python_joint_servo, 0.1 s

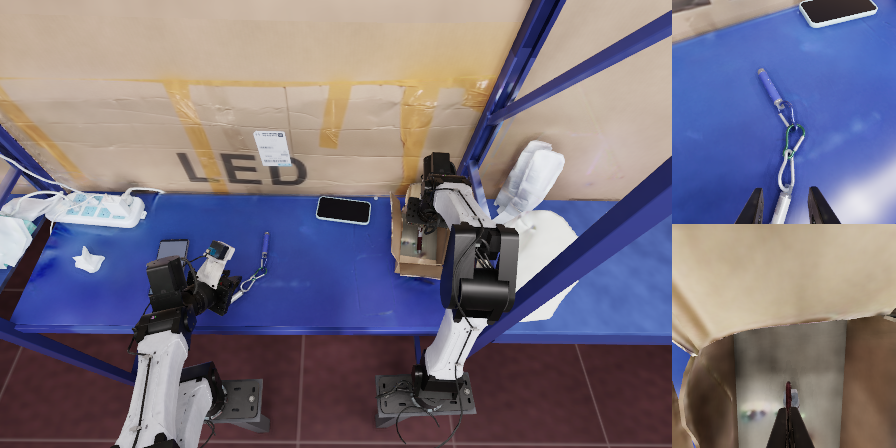R joints -5 107 76 -43 2 6, 405 -272 66, 28 -6 -96, -20 -98 0, 3. L joints 13 46 22 -24 32 30, 244 194 101, 66 -39 -64, -49 -87 1, 30. Camera -110 -15 897, 52 -3 -85, -3 -100 2
right.servo_j([-0.090, 1.862, 1.323, -0.743, 0.036, 0.102])
right.gripper.move(0.003)
left.servo_j([0.220, 0.808, 0.384, -0.426, 0.551, 0.516])
left.gripper.move(0.030)

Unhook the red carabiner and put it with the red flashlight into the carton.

right.servo_j([-0.092, 1.861, 1.310, -0.749, 0.034, 0.106])
right.gripper.move(0.000)
